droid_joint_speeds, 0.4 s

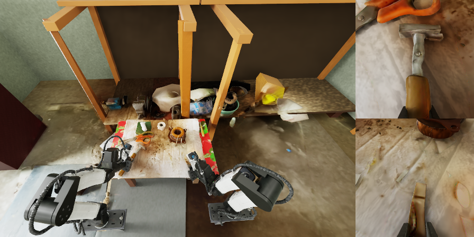R joints 41 83 7 41 9 6, 245 -134 12, 71 41 -57, 50 -87 0, 19. L joints -11 81 20 14 12 12, 300 217 14, 62 -33 -72, -46 -89 1, 21. Camera -125 -39 870, 65 -4 -76, -6 -100 0

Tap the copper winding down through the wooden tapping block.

[0.00, -0.27, 0.01, -0.05, -0.01, 0.00, 1.00, -0.01, -0.31, 0.02, -0.01, 0.03, -0.05, 1.00]
